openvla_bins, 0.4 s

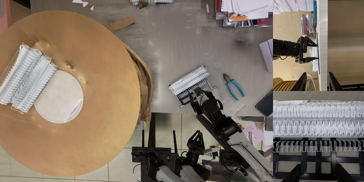R 303 23 884, -21 -54 81, 83 -54 -14, 64. L 322 219 906, 24 -97 -8, 7 -6 100, 39. Camera 917, -10 11 -99

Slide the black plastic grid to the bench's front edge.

137 166 131 130 124 157 144 128 128 128 128 128 128 101
